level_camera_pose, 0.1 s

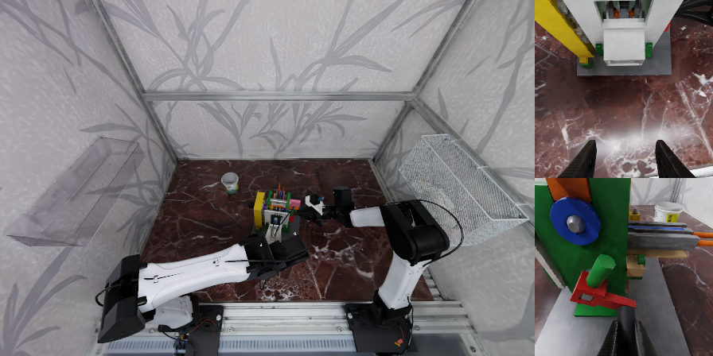R 142 723 407, -94 32 16, 16 -3 99, 16. L 18 644 224, 8 87 49, 99 0 -17, 53. Camera 800, 0 77 64, 100 0 0
R536681352406532516516497599016 L505661306508587549599500483053

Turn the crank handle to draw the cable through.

R535685347407534515516500599000 L504661306508587549599500483054
